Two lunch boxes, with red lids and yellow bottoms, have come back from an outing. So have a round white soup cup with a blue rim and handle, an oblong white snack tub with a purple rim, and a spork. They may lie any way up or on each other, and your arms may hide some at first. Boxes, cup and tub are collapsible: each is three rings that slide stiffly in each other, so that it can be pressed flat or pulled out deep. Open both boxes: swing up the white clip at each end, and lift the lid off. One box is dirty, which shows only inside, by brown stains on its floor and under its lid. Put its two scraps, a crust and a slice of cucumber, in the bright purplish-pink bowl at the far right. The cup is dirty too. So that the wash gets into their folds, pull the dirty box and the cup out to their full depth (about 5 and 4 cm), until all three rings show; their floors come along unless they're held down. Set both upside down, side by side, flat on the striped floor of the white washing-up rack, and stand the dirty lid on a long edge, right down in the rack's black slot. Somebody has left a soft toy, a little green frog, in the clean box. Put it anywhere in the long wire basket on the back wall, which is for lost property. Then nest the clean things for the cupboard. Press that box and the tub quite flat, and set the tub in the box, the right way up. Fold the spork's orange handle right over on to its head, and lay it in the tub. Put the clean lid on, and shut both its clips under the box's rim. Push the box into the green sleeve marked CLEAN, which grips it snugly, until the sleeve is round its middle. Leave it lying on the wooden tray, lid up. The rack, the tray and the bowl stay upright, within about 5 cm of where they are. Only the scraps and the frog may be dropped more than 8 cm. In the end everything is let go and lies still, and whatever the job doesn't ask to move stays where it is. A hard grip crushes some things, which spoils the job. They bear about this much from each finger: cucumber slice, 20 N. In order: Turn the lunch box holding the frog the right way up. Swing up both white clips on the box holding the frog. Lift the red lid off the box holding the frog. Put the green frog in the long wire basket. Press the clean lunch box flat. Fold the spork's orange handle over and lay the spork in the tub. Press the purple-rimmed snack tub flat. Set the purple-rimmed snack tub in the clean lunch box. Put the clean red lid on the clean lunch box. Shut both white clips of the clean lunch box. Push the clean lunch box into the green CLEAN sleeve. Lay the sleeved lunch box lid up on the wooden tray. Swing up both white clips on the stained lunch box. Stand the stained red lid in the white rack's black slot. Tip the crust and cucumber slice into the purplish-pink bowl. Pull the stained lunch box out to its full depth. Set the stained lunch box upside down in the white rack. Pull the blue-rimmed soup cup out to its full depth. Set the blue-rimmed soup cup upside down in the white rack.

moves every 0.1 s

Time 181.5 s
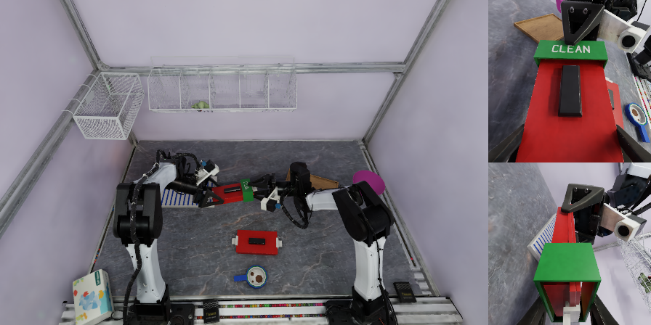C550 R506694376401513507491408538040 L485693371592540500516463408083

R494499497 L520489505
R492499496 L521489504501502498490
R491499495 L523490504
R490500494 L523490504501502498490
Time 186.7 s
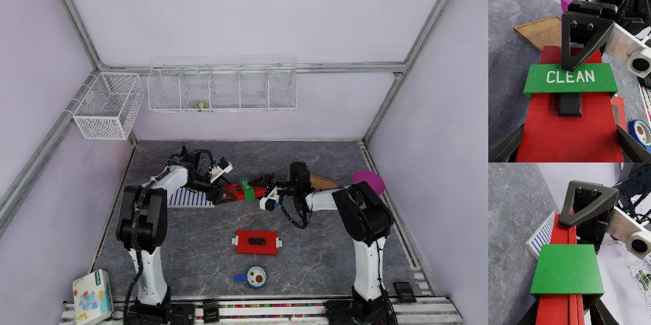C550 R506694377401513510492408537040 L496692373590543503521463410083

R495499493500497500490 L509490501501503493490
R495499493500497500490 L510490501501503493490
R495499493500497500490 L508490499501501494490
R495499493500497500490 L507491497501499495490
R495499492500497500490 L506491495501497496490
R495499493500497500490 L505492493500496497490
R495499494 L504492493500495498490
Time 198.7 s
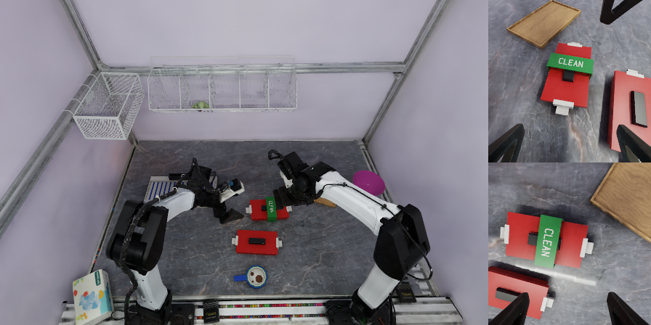C550 R536695363492597524598503520076 L499701364581555518523497403094

R450518516488525495500 L427482478488467517500
R470523511492517495500 L426483477487466518500
R485528506496510496500 L426484475487466518500
R500522499498505496500 L427484475488466517500
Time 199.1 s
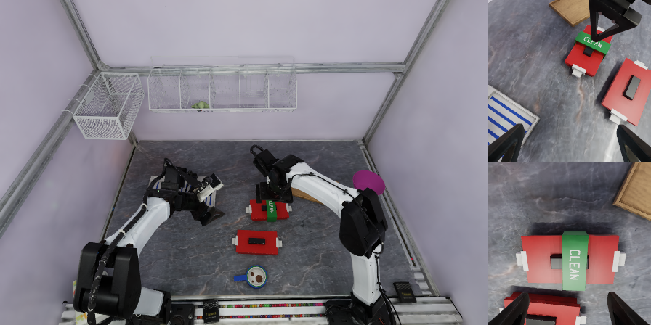C550 R525701368497598517600503504076 L479690360565566537552497415094

R502513499499503497500 L427484476489467516500
R500508501500501497500 L426481478490466516500
R499506501 L425475481491466516500
R499506501 L446481487494475512500
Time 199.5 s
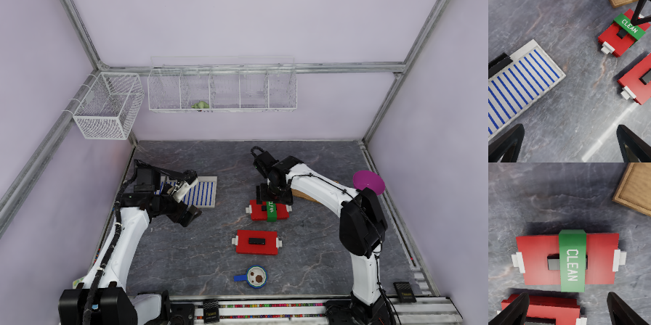C550 R526702368498599517600502502076 L458681356542575550576500435094

R499506501 L467492490495484508500
R499505501 L485504492495492505500
R498502501 L489505495496494504500
R498499501 L490503499498495504500
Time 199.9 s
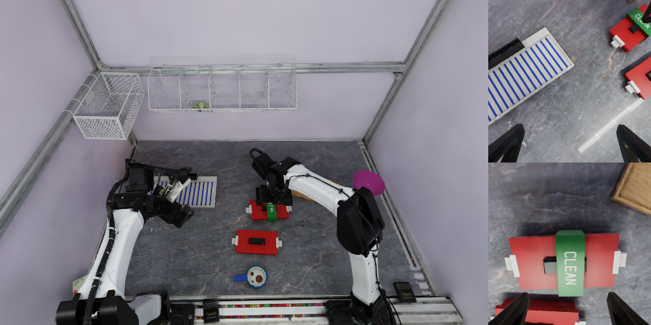C550 R526705368500599516600499502076 L454680353537579549580500440094

R498497501 L491502500499495504500
R499497501 L492500501500496503500
R499498501 L494499502501497502500
L497499501
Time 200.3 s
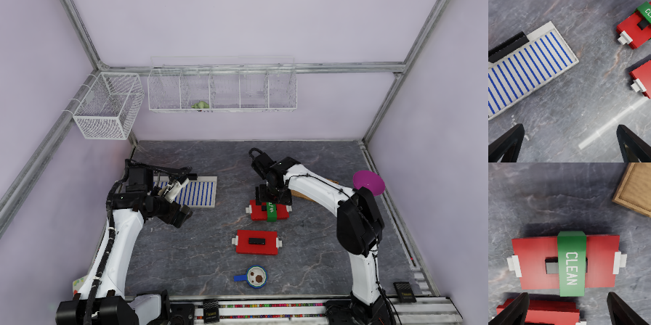C550 R525704368500599517600500503076 L452681353533580550582502443094

L499498501
L500498501
hold
hold
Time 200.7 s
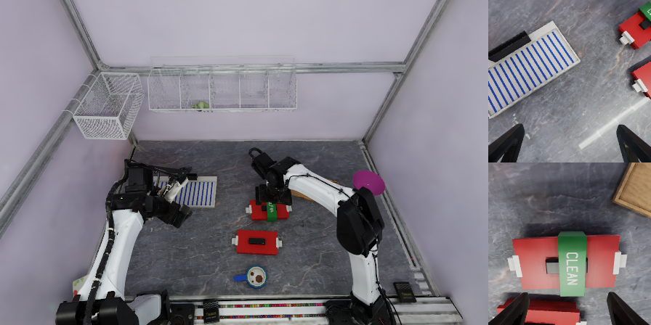C550 R525704368500599517600500503076 L451681353532580550583502444094

hold
R497508502501499501500
R495516504501497502500
R495517504501497502500
R498523501
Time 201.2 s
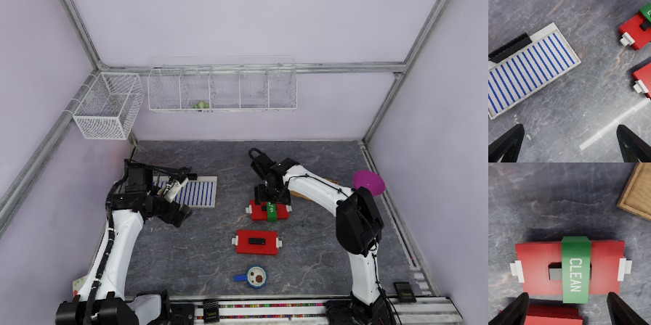C550 R524706370498598519600501503076 L451681354532580551583503444094

R500523500
R501522499498498500500
R501517499
R501516499
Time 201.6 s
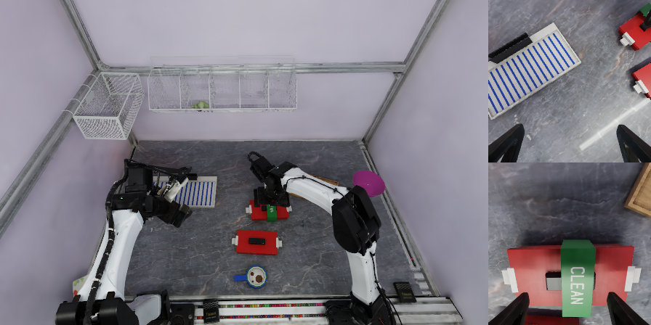C550 R524710370499598519600501504076 L451681354532580551583503444094

R502515499
R502517498
R503518498
R503518498
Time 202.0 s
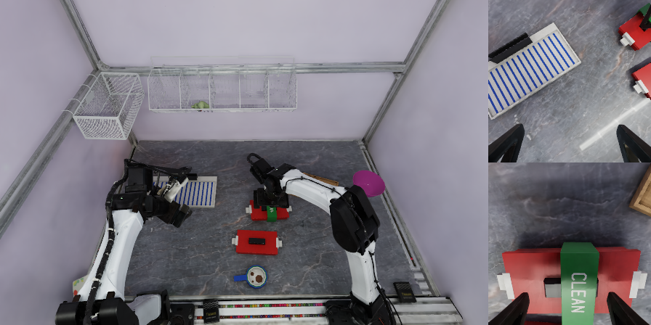C550 R524713370499598519600500504076 L451681354532580551583503444094

R503515498
R502512498
R502509498
R503509497
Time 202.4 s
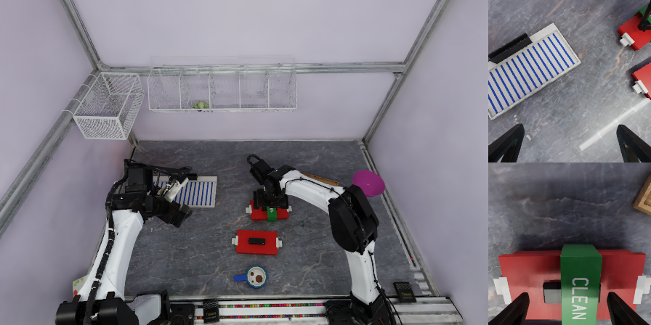C550 R524714371498598519600501504076 L451681354532580551583503444094

R503509497
R504509497
R503507497
R501504498
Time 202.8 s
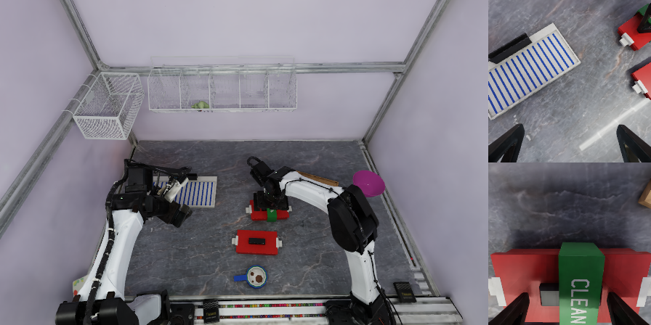C550 R524716369498598517600501506076 L451681354532580551583502444094

hold
hold
hold
hold
hold
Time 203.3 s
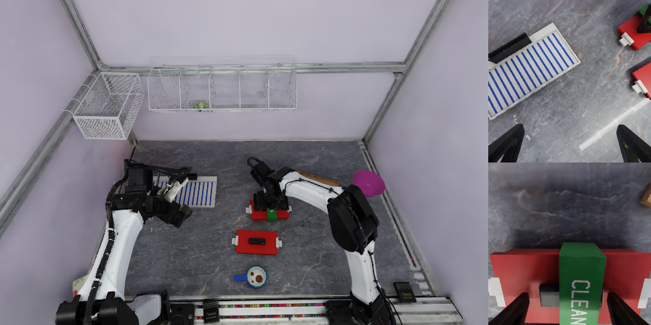C550 R524716369498598517600501506076 L451681354532580551583502444094

R501500500499501499460
R501500500499501499460
R500500500500501499460
R499499500500501500460
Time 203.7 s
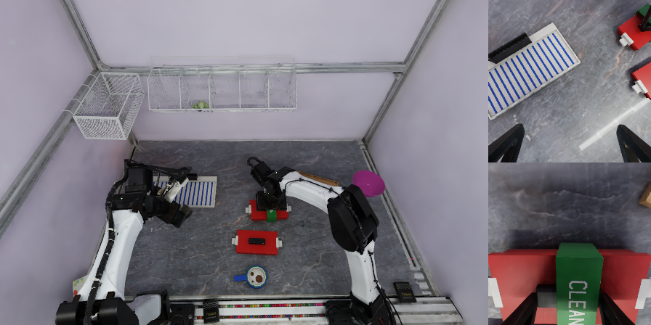C550 R524716369498598517600501506059 L451681354532580551583502444094

R500499500499500500460
R499500499
hold
hold
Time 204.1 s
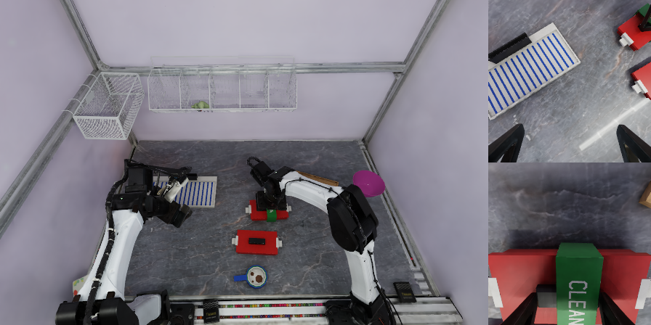C550 R524716369499599517600500506059 L451681354532580551583502444094

hold
R506484499499501499490
R512468498497502498490
R528459511499506498490
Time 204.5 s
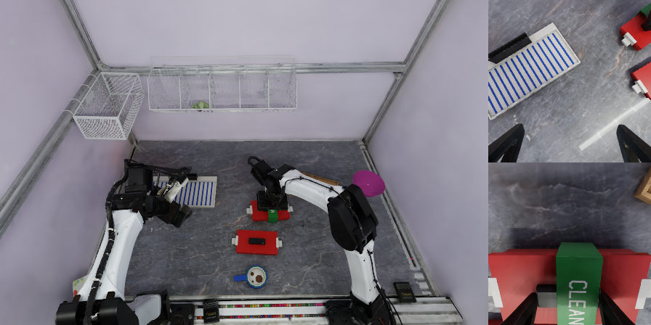C550 R526714369500599513600499505059 L451681354532580551583502444094

R542454526502510500490
R555460537504513501490
R562464540504513501490
R561469540505512501490
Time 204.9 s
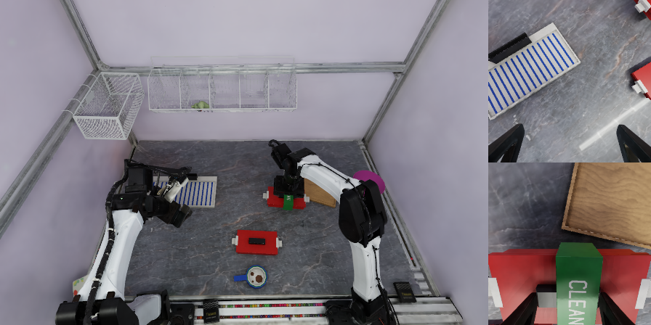C550 R544707380503599512599498488059 L451681354532580551583502444094

R557475540506511501490
R555486539505511501490
R555496539504511500490
R549502535503510500490
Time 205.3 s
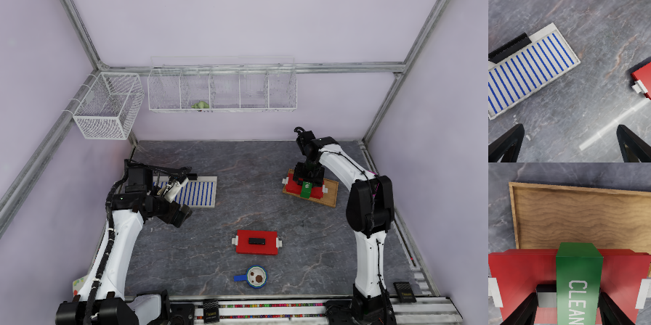C550 R564706393505599512596499471059 L451681354532580551583502444094

R542502532504508500490
R523495521505503500490
R508489513505500500490
R498484509506498500490
